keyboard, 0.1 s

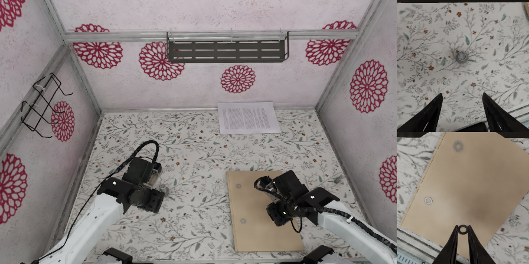R 252 810 304, -19 95 25, 85 3 52, 18. L -168 766 336, 13 93 34, 93 0 -36, 70. Camera 882, -1 77 64, 100 1 0

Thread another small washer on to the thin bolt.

R> d23 r8 w18 e7 x6 L> x1
